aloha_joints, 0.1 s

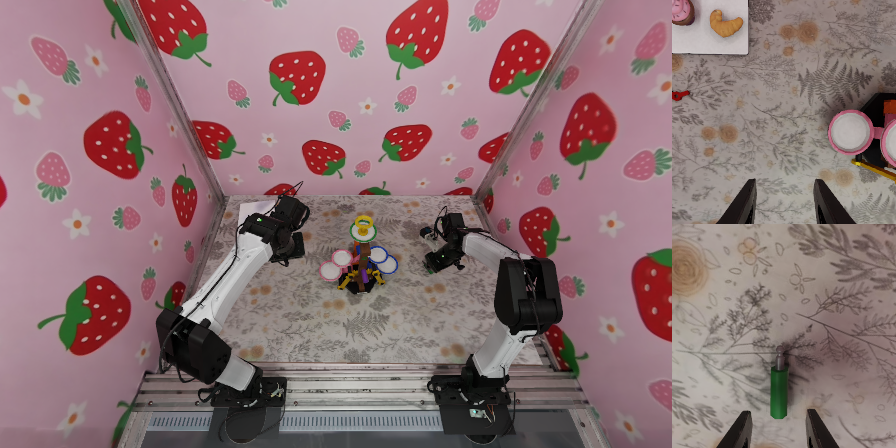R joints 2 104 69 -41 -6 -24, 376 -279 47, 23 11 -97, 44 -90 1, 37. L joints -23 87 87 -69 -11 -31, 322 202 218, 40 3 -91, 15 -99 4, 40. Camera -118 62 886, 63 0 -78, -1 -100 -1
[-0.403, 1.517, 1.520, -1.201, -0.189, -0.536, 0.42, 0.038, 1.815, 1.209, -0.723, -0.100, -0.419, 0.39]

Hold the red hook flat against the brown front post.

[-0.308, 1.488, 1.479, -1.157, -0.129, -0.464, 0.41, 0.038, 1.815, 1.209, -0.723, -0.100, -0.419, 0.38]
